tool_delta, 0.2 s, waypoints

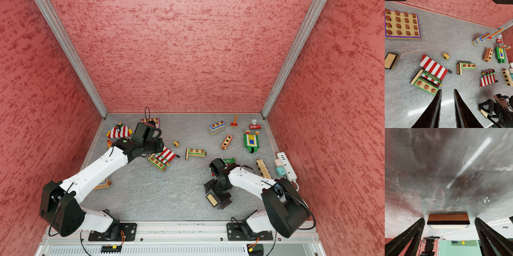R 114 877 259, -28 94 -20, 58 0 -81, 90. L -147 703 463, 31 77 56, 94 -31 -10, 22. Camera 893, 1 77 63, 100 -1 0

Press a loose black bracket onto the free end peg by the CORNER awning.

R501499500500500499461 L500500500500500500501
